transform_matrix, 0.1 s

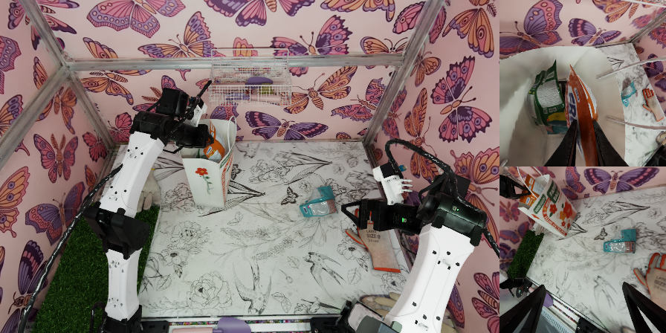R 223 -303 315, 59 52 -62, 30 -85 -42, 94. L 489 92 287, 48 -47 -74, -36 -88 32, 19. Camera -112 -30 898, 63 -1 -78, -2 -100 0
right matrix: 0.746 0.304 0.593 0.223 -0.063 -0.854 0.517 -0.303 0.663 -0.423 -0.618 0.315; gripper: 0.094
left matrix: 0.803 -0.355 0.479 0.489 -0.109 -0.877 -0.468 0.092 0.586 0.324 -0.743 0.287; gripper: 0.019

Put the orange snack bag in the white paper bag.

right matrix: 0.745 0.305 0.593 0.223 -0.063 -0.853 0.518 -0.303 0.664 -0.424 -0.616 0.315
left matrix: 0.824 -0.329 0.461 0.488 -0.110 -0.891 -0.440 0.088 0.556 0.312 -0.771 0.274; gripper: 0.014
